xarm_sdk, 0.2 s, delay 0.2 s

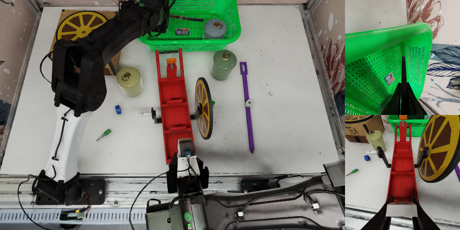R 90 -27 108, 78 11 -62, 12 -99 -3, 32. L 597 38 106, 71 -14 -69, 68 -13 72, 8. Camera -1 0 700, 34 0 -94, 0 -100 0
right.set_servo_cartesian([89.9, -27.4, 107.9, -177.0, -51.9, 4.4])
right.set_gripper_position(313)
left.set_servo_cartesian([596.8, 37.6, 106.3, 133.7, 0.1, 79.3])
left.set_gripper_position(75)

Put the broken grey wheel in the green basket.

right.set_servo_cartesian([89.9, -27.3, 107.9, -176.8, -51.9, 4.2])
right.set_gripper_position(0)
left.set_servo_cartesian([594.7, 39.1, 101.2, 134.9, 0.0, 79.4])
left.set_gripper_position(357)
